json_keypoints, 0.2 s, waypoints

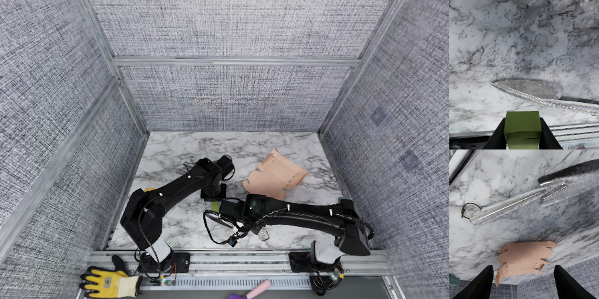R 139 -35 137, 36 -10 -93, 60 78 15, 67. L 221 100 118, 2 -6 -100, -5 -100 6, 32. Camera -126 64 882, 63 -1 -77, -1 -100 0
{"right": {"points": [95.7, -23.2, 248.0, 112.7, -68.9, 130.0, 165.2, -1.1, 143.3]}, "left": {"points": [218.0, 107.1, 237.5, 219.3, 73.9, 119.3, 221.9, 125.5, 116.2]}}

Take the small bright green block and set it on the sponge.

{"right": {"points": [50.3, 18.2, 231.4, 105.5, -44.4, 135.0, 131.2, 38.2, 134.8]}, "left": {"points": [211.8, 109.5, 239.1, 216.3, 90.0, 120.4, 216.6, 109.9, 118.8]}}
